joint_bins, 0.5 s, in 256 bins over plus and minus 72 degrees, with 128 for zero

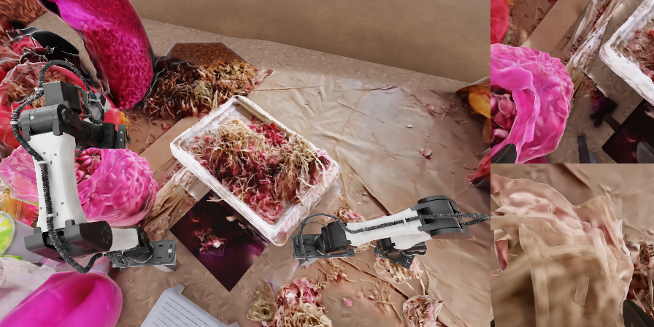R joints -91 134 32 43 6 -54, -25 -641 194, -12 -50 -86, -60 -65 46, 78. L joints 12 76 97 -85 7 12, 269 347 650, 46 -2 -89, -3 -100 1, 94. Camera -174 -36 1244, 50 -1 -86, -4 -100 -1

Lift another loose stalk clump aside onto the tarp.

142 141 155 114 133 137 197 128 128 128 128 128 128 255
